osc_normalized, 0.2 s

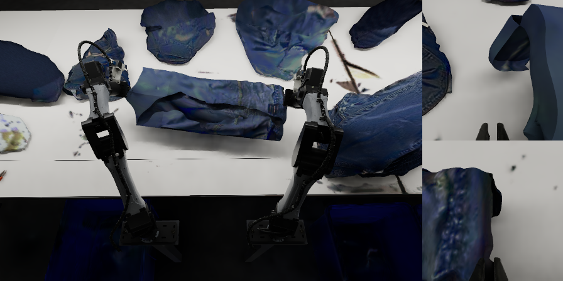R 498 -318 156, 61 12 -78, -8 -97 -21, 9. L 591 376 141, 68 -27 -68, -27 -96 11, 9. Camera -184 0 952, 52 0 -85, 0 -100 -1

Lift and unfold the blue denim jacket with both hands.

[0.083, -0.014, 0.102, 0.001, -0.001, 0.011, 0.89, 0.028, -0.002, 0.127, 0.003, -0.020, 0.022, 0.89]
